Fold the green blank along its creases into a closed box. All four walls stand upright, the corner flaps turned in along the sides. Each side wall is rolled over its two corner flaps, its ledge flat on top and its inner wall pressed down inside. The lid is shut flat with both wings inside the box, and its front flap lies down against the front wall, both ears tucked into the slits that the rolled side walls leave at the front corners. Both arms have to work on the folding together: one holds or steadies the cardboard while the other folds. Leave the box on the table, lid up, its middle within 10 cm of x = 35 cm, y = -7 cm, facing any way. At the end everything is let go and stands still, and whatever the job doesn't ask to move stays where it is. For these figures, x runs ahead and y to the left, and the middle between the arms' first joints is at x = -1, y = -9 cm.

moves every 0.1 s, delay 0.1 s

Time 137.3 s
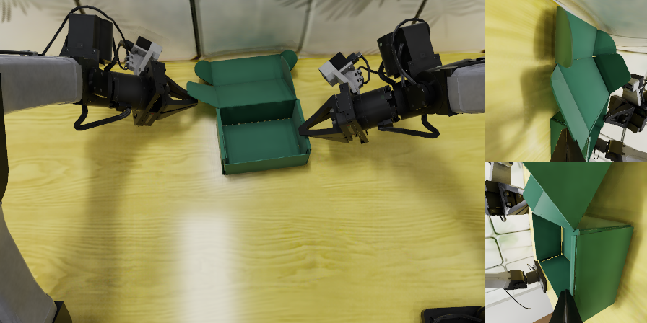C566 R528644328412548495548588507000 L483647347582553522552415512000

R502503500 L506491522501495502500
R502503500 L508493522501495502500
R502503500 L509494522502495502500
R502503500 L511494522502496502500
R502503500 L512494522504496502500
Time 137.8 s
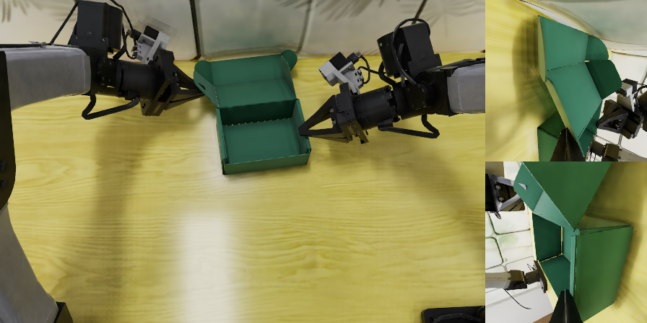C566 R528644328412548495548588507000 L487644350582553522552415513000

R502503500 L510494521504497502500
R502503500 L509495518504497502500
R502503500 L505495518505497502500
R502503500 L502496516505497502500
R502503500 L500495517505497502500
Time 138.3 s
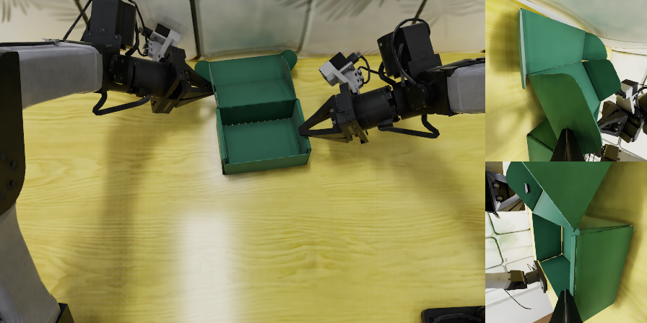C566 R528644328412548495548588507000 L491644350582554521552416512000

R502503500 L499495517505497501500
R502503500 L499495517505497501500
R502503500 L499495517505497502500
R502503500 L499496515504497501500
R502503500 L499496511503497501500
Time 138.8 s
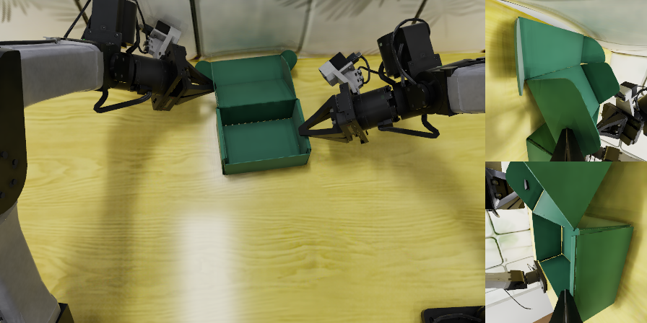C566 R528644328412548495548588507000 L491644352581554522553416511000

R502503500 L500499506
R502503500 L500500503
R502503500
R502503500
R502503500
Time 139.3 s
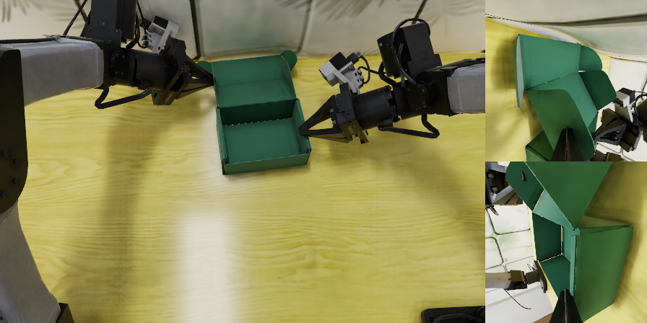C566 R528644328412548495548588507000 L491643355580554525553416511000

R502503500
R502503500 L501500500
R502503500 L502500500
R502503500 L503500501
R502503500 L505500501
R502503500 L505500501499501500500
R502503500 L504500500
R502503500 L502499499497501500500
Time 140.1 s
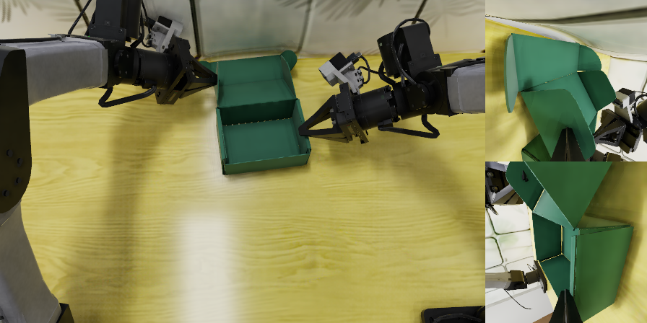C566 R528644328412548495548588507000 L493643355581554525553416510000

R502503500 L500499497496501501500
R502503500 L500497499495500501500
R502503500 L500495499494500501500
R502503500 L500494500495500501500
R502503500 L500494501495500501500
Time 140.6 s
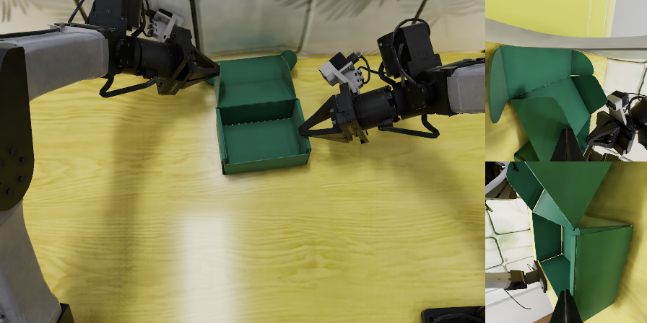C566 R528644328412548495548588507000 L493639358581553525553416509000

R502503500 L501496498496502501500
R502503500 L502497496496503500500
R502503500 L494499489496505500500
R502503500 L486500484497506499500
R502503500 L477499480498508497500
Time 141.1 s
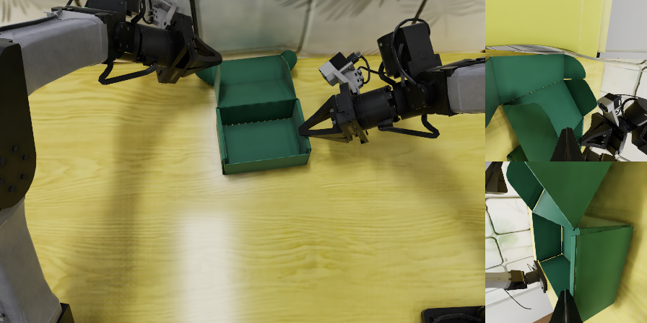C566 R528644328412548495548588507000 L494636360581554524553416508000

R502503500 L469496478499509495500
R503503500 L472505474498511491500
R502503500 L481513468497513488500
R502503500 L491520471496512489500
R502503500 L495526475495509491500
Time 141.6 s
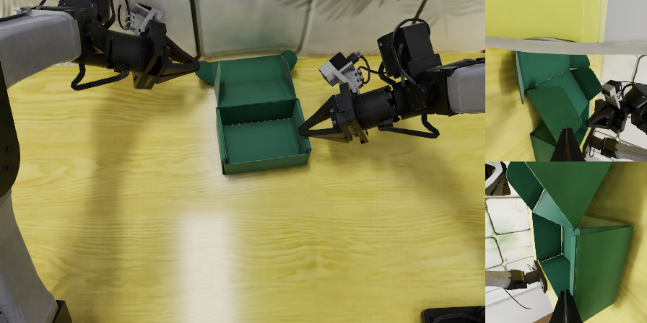C566 R528644328412548495548588507000 L484637357585549519550413502000

R502503500 L497525482495504495500
R502503500 L498521488496499497500
R502503500 L502520486497499497500
R502503500 L505522484497499497500
R502503500 L506522480496500498500
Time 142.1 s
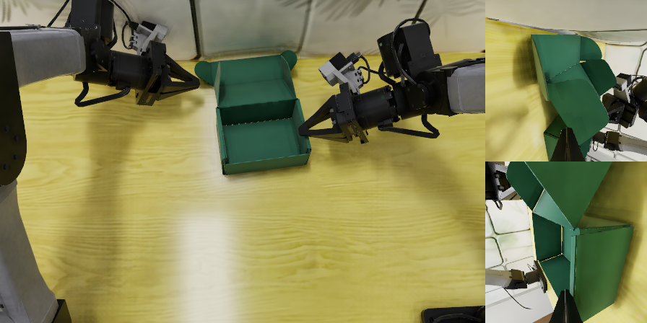C566 R528644328412548495548588507000 L484645354587547516547412503000

R502503500 L507521477494501498500
R502503500 L506516478494502498500
R502503500 L503512480493502499500
R502503500 L500509484494501499500
R502503500 L499508485494501499500
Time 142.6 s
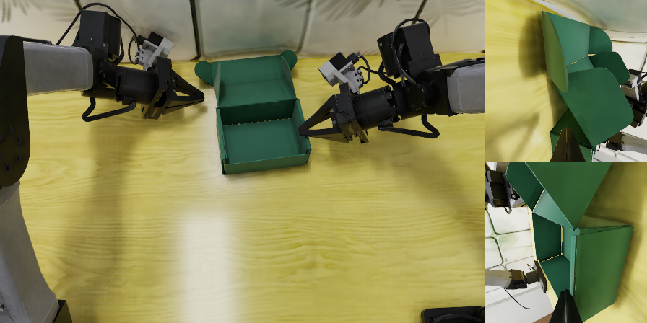C566 R528644328412548495548588507000 L486650350587547514547412504000

R502503500 L499508485494501499500
R502503500 L499508485494501499500
R502503500 L499508485494501499500
R502503500 L499508485494501499500
R502503500 L500507486494501499500
R502503500 L500505489496501499500
R502503500 L500501493
R502503500 L500500496
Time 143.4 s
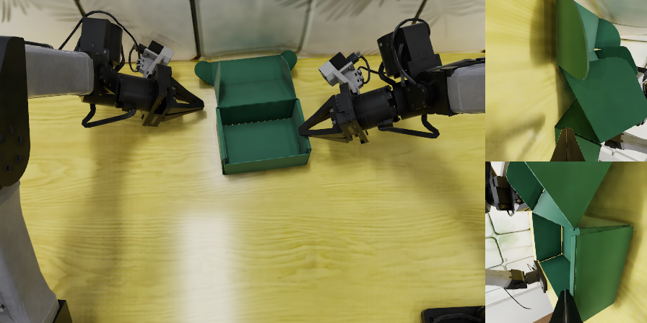C566 R528644328412548495548588507000 L485652347587548512547412508000

R502503500 L501498498
R502503500 L501498499
R502503500
R502503500
R502503500
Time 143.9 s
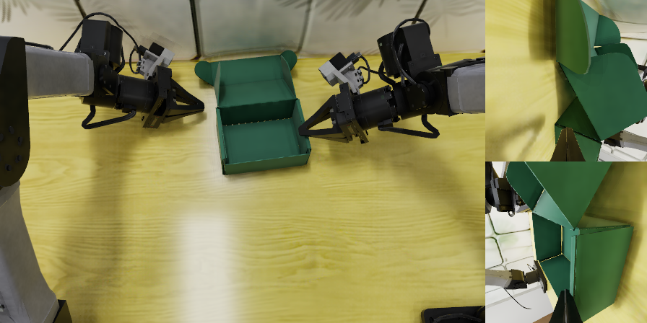C566 R528644328412548495548588507000 L486652346588547511546412508000

R502503500
R502503500 L502501505501498500500
R502503500 L504502510502497500500
R502503500 L508504512501497500500
R502503500 L513504514502497500500
R502503500 L517505512
R502503500 L519504511501497501500
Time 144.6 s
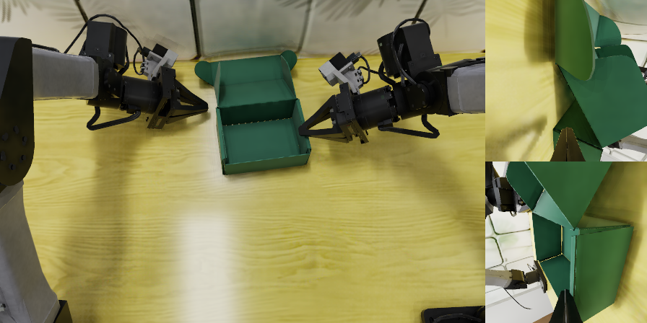C566 R528644328412548495548588507000 L488653347588546511545411509000

R502503500 L516505507500498502500
R502503500 L512507503498498502500
R502503500 L505506504497499503500
R502503500 L501505506497499503500
R502503500 L499499514497498503500
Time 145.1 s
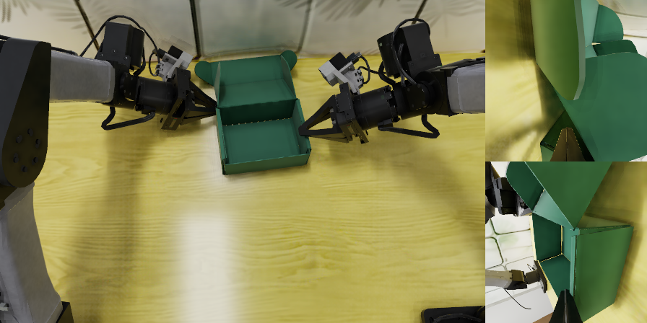C566 R528644328412548495548588507000 L494653345589545509544411511000

R502503500 L499492523498498503500
R502503500 L499484529501496503500
R502503500 L498481528502495503500
R502503500 L498479524502495503500
R502503500 L498475525503494503500
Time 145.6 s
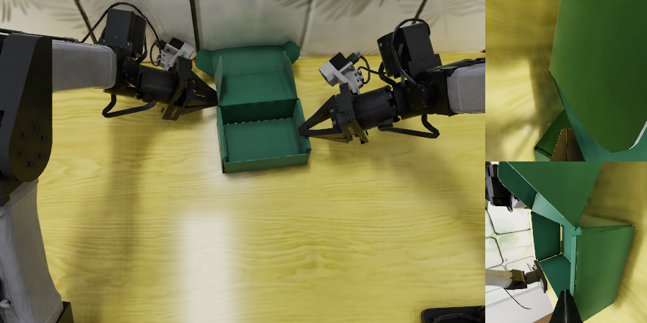C566 R528644328412548495548588507000 L494651350588546508545412513000

R502503500 L499469524506493503500
R502503500 L499463523508492503500
R502503500 L499457519509492502500
R502503500 L499450517512492502500
R502503501 L500449511513492501500
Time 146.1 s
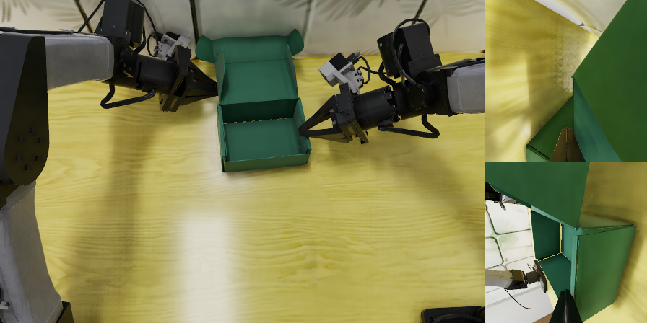C566 R528644328413548495548588506000 L494646353587548511546413517000

R502503501 L500453506512492501500
R502502501 L502458501511492501500
R502502501 L503462498511492502500
R502502501 L504467495511493502500
R502502501 L503470493511493501500
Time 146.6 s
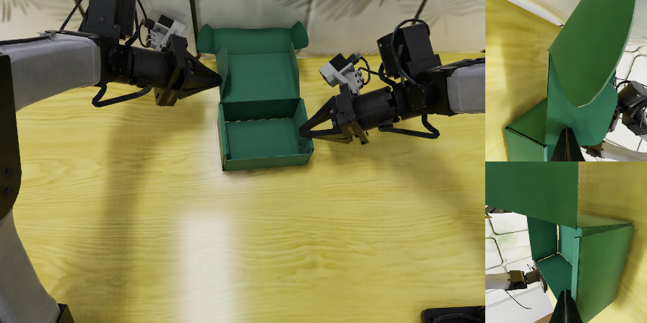C566 R528644328413549495548587506000 L494636349586547518545412514000

R502502501 L503474494510494501500
R502502501 L502477494509495501500
R502502501 L502480497508498501500
R502502501 L502483497507500501500
R502502501 L493484497507502500500
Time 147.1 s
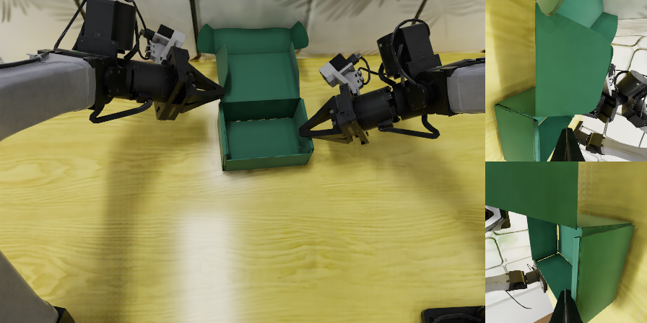C566 R528644328413549495548587506000 L496634341586547519546412514000

R502502501 L485485493506503500500
R502502501 L469488494505500503500
R502502501 L454491498504496507500
R502502501 L451491495505491516500
R502502501 L454490490505489524500
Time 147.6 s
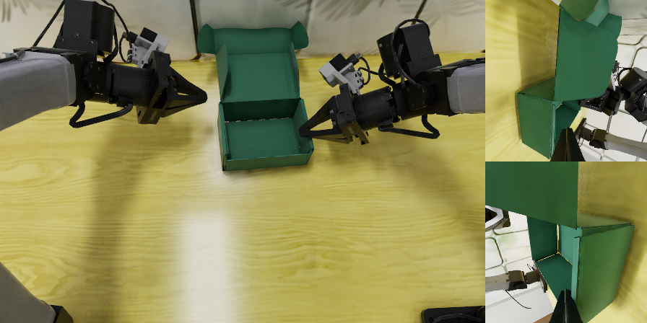C566 R528644328413549495548587506000 L486634339584550520548414514000

R501502501 L462484482507487529500
R502502501 L465482478506486530500
R502502501 L466484475505484530514
R502502501 L467485476505483531509
R502502501 L472485477506481531511
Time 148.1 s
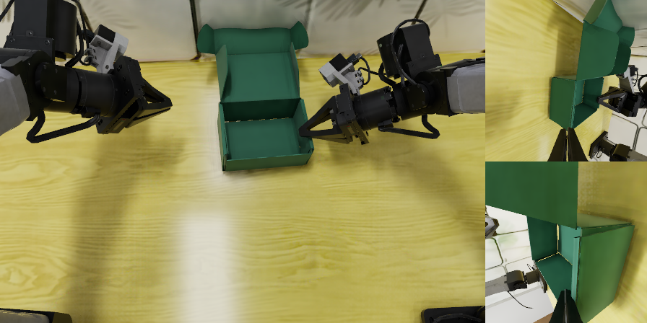C566 R528644328413549495548587506000 L474628331564570533569429517006

R502502501 L476482479508480531505
R502502501 L481480479510479531512
R502502501 L484478479511478531509
R502502501 L489476479513480529513
R502502501 L492473479514482526509
